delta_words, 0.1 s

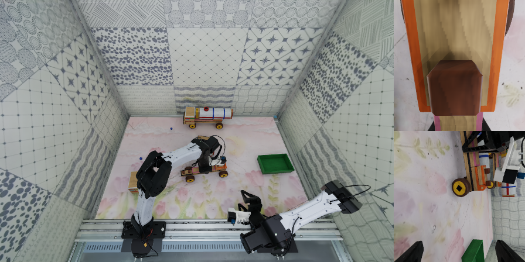R 213 779 218, -31 46 83, 9 -86 51, 76. L 55 834 395, 17 99 2, 15 -1 -99, 31. Camera 894, 0 78 63, 100 0 0

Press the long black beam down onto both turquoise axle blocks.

R right 0 open 1 L right 2 up 5 tipright 1 close 31
